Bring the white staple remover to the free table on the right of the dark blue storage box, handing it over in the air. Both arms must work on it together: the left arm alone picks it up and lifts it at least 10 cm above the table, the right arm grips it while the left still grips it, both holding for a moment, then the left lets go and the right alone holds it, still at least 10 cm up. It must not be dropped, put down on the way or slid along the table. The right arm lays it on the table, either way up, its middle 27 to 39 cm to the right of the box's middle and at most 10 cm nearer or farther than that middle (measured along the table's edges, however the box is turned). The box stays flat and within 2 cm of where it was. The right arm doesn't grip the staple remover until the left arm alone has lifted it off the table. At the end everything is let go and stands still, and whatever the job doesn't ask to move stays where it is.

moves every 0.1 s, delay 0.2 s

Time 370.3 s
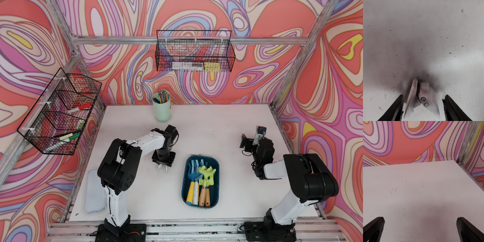C550 R595697387514530594599502485097 L479718357500600500594500467053

L501499500500500500488
L501499500500500500488
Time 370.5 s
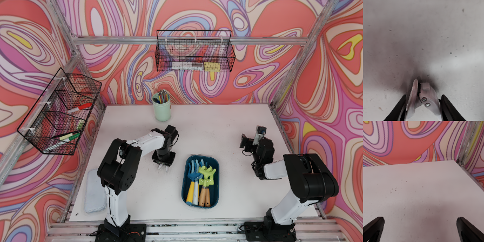C550 R595697387514530594599502485097 L479718357500600500594500467045

L501499500500500500494
L501499500500500500494
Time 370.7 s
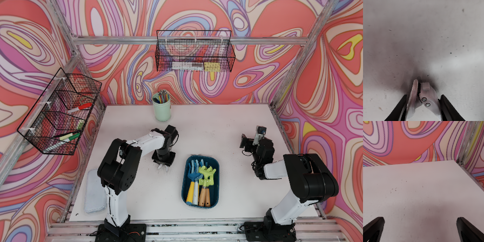C550 R595697387514530594599502485097 L479718357500600500594500467044

L501499500501500500494
L501499501501500500504
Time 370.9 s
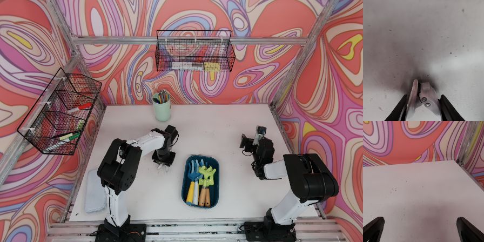C550 R595697387514530594599502485097 L479718357500600500594500467044

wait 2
R488495495499494503500 L502485501501499499500
R476490490497489507500 L504470501501499498500
R476489489497489507500 L505468502501499497500
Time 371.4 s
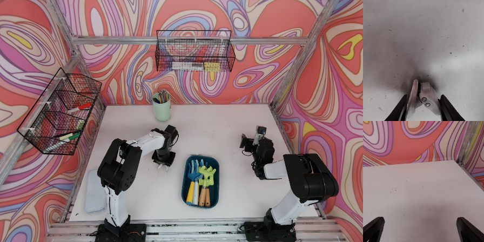C550 R595697387513531594599502485097 L479718357500600500594500467044

R472488487496485509500 L508464504505496490500
R469494485494481511500 L509464502508493483500
